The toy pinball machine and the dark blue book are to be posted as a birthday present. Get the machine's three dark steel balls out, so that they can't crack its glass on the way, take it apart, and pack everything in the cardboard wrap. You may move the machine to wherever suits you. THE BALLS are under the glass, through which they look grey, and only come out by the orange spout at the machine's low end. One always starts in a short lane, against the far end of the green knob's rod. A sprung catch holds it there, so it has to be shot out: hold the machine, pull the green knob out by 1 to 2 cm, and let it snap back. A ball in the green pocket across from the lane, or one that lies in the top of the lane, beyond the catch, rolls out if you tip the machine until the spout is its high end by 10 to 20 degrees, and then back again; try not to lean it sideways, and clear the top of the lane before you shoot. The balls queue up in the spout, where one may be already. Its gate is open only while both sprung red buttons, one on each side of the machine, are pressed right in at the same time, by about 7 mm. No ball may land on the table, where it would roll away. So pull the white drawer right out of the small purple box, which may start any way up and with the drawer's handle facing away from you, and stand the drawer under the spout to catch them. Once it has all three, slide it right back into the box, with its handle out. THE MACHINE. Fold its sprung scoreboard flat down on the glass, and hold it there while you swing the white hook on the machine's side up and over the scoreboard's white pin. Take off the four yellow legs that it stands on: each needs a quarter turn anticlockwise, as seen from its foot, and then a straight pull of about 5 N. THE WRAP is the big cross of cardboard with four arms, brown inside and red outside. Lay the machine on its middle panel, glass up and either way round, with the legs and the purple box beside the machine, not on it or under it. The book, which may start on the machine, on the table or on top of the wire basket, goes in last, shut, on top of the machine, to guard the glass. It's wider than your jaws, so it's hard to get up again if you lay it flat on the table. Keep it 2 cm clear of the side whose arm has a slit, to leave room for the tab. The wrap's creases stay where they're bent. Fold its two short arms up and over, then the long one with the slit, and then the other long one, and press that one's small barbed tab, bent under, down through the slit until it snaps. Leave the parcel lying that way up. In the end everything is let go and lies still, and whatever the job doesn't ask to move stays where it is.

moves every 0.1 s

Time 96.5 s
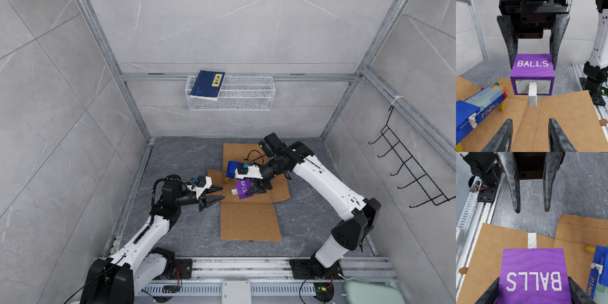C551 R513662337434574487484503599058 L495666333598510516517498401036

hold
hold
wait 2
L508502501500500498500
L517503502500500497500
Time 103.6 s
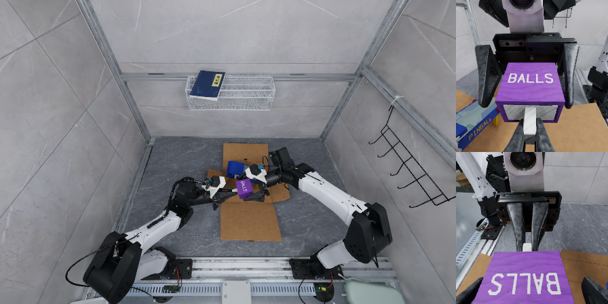C551 R511665338408535483483503598082 L507667335599506516516498401010

R505496495497500502460
R505497494497500501473
R505497497498501501487 L501501497
R505497497498501501488 L501501498
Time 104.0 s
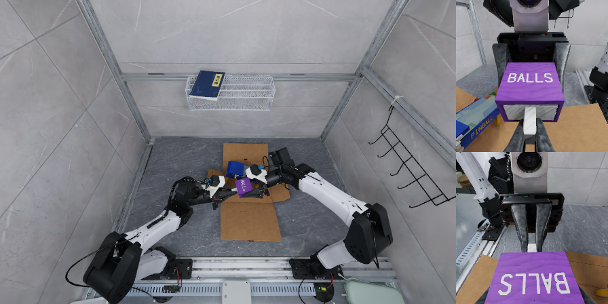C551 R511665337408534482482503598058 L507667336598506517518498402010

R505497496498501501488 L501501498
R505497496 L501501498499501500526
R505498497 L501501498499501500526
R505498497 L501501498500501500519
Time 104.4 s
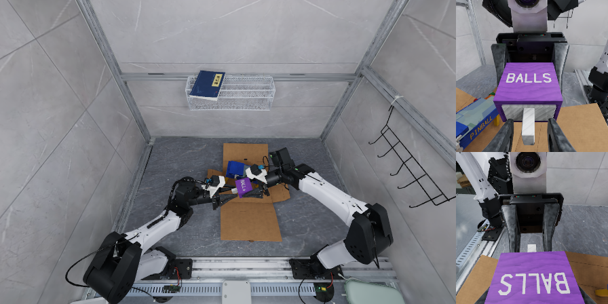C551 R511665337408534482482503598058 L507667335598505517517498401034

R505497496
R505498496
R505498496
R505498496 L500501500499501505500
R505497496 L500500500498501509500
R505497496 L500498500498500513500
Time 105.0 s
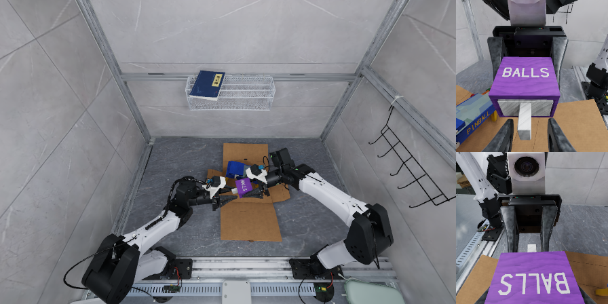C551 R511665337408534483483503598058 L507668334598510515516496401034

R504497496 L500495502499500515500
R504498497 L499500502498500517500
R504498497 L498506503496499518500
R503498497 L497509503495498519500
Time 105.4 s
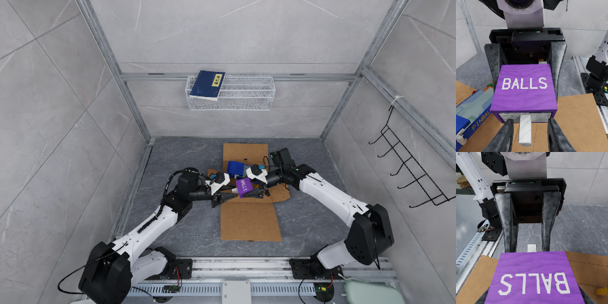C551 R511665337408534483483503598058 L507665334596523514515498401034

R503498497 L497509502496498519500
R503498497 L497508502496498519500
R503498497 L496509503496499520500
R503498497 L496510503496499516500
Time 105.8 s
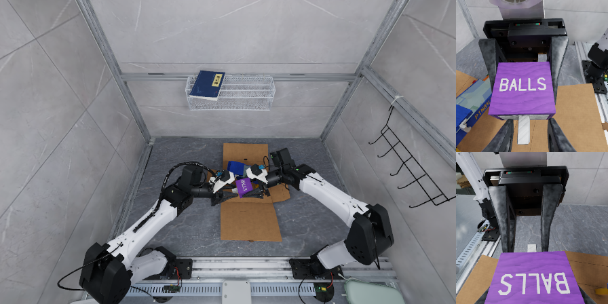C551 R511665337408534483483503598058 L507664334592537513515498401034

R503498497 L496510503497499511500
R503498497 L497510502498499507500
R502498497 L498506503499499505500
R501498497 L500503504500499503500
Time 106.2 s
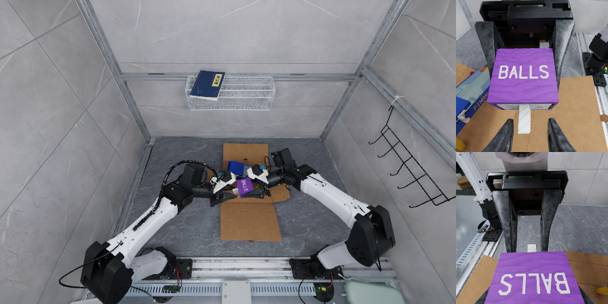C551 R512664337407534483483504599058 L506667334589543512515496401034

R501499498 L500501504
L500500505
L500500505
L500500505
L500500505
L500500505
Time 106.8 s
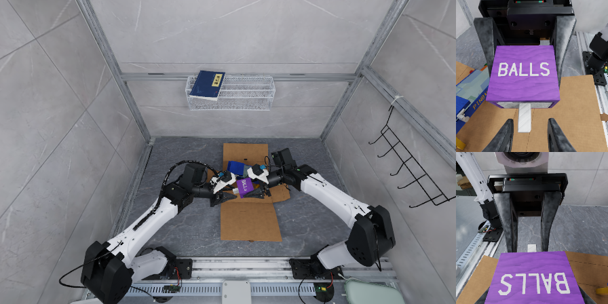C551 R512664337407533483483504598058 L506667334589544512515496401034

L500499504
L500498503
L500498502
L500498502
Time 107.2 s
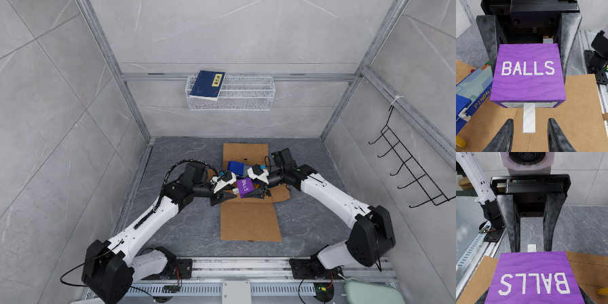C551 R512664337407533482483504598058 L506667334589545513516497401034

L500498501
L500498501
L500498502
L501498501
L501498501
L501498501
L501498501
L501498501
L501498501
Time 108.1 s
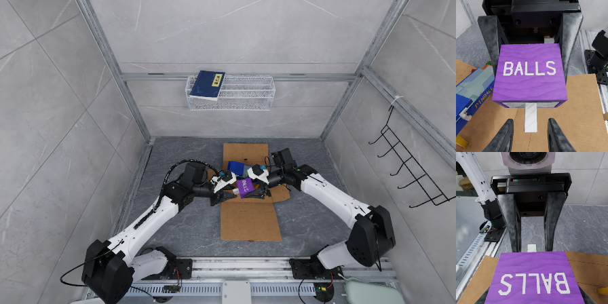C551 R512664336407533482483505598058 L506667335588545513516497401034

L500498501
hold
hold
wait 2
R500500500500500500507 L503499500499499498500
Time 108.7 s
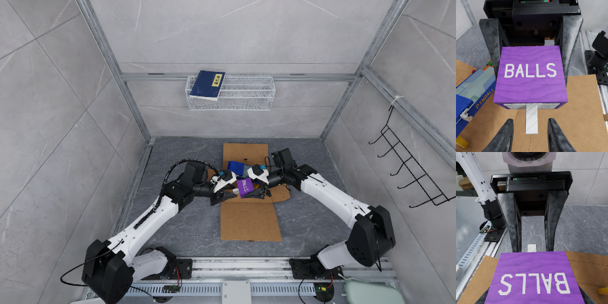C551 R512664336407533482483505598058 L506667335588545513516497401034

L506498501499497496500
L506498501499497496500
L504499501500498497500
L501503500499498498495
